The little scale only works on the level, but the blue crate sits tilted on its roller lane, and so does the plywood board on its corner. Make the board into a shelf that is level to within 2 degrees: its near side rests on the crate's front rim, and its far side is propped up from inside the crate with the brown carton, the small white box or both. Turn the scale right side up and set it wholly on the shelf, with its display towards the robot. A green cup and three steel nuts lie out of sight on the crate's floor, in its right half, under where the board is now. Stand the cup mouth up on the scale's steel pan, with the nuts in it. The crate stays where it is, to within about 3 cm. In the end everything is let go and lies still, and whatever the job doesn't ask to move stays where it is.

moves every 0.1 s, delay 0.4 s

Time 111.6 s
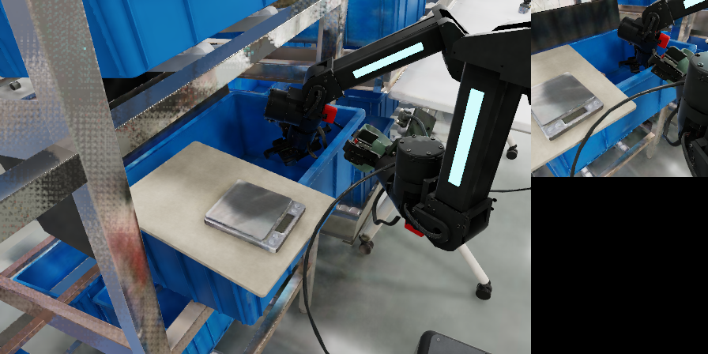C538 R518648456486592536414507450026 L551603413488512599413451495069

R497495501
R499498501
hold
hold
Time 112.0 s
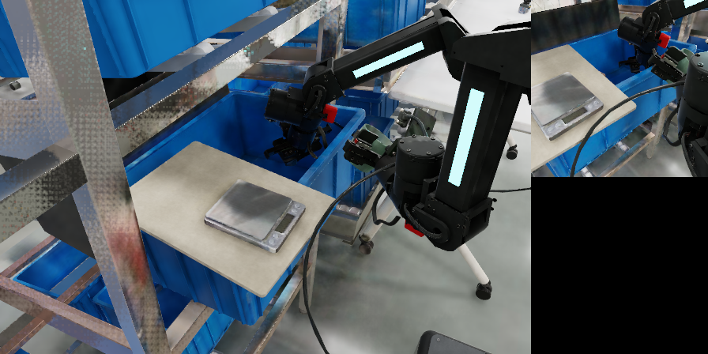C538 R517646456485592536414506450026 L551603413488512599413451495069

hold
hold
hold
R499497498501499502500
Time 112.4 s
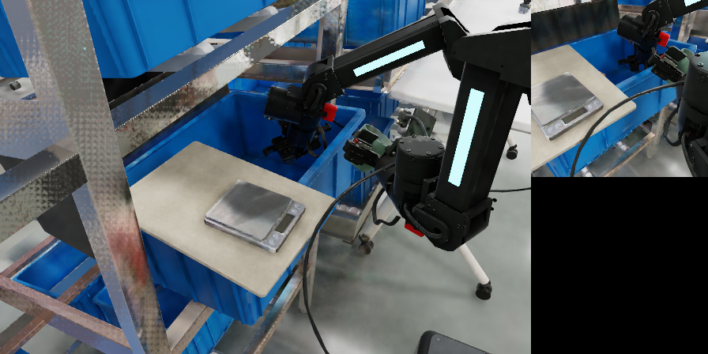C538 R517646456484592537414506450026 L551603413488512599413451495069

R497493497501498504500
R494488494501497506500
R491485493501495507500
R491478491501493511500
R491472490502492514500
R491464490501491517500
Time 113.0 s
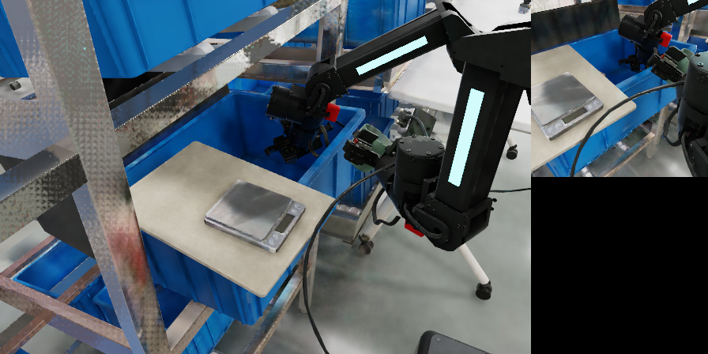C538 R517644455481591538414503449026 L551603413488512599413451495069

R492460490500490518500
R500459490498491515500
R505459490497492512500
R511461489496494509500
